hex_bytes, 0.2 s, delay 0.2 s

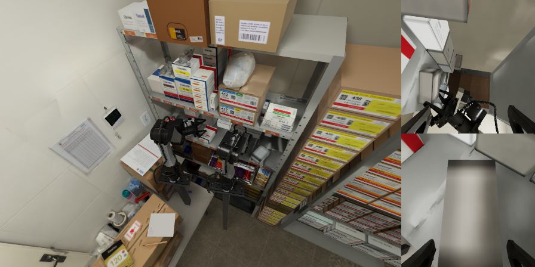R 137 1040 683, -11 77 63, 99 1 15, 84. L -69 912 777, 93 10 36, 4 -99 16, 92. Camera 1078, -8 78 61, 99 11 0

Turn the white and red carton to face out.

80280080A7F580B7F33B5800800800800800800001
